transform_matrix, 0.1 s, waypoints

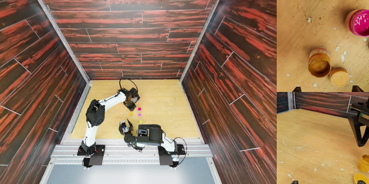R 198 65 87, 93 37 -6, 38 -92 12, 62. L 337 15 69, 7 -10 -99, -75 -66 1, 56. Camera -112 -56 884, 62 0 -79, 0 -100 0
right matrix: 0.012 0.380 0.925 0.198 0.136 -0.917 0.375 0.065 0.991 0.121 -0.063 0.087; gripper: 0.062
left matrix: 0.656 -0.751 0.071 0.337 -0.745 -0.660 -0.098 0.015 0.120 0.011 -0.993 0.069; gripper: 0.056

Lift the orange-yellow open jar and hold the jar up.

right matrix: 0.013 0.380 0.925 0.199 0.145 -0.916 0.374 0.065 0.989 0.129 -0.067 0.086
left matrix: 0.650 -0.754 0.098 0.346 -0.746 -0.657 -0.110 0.016 0.148 -0.001 -0.989 0.070
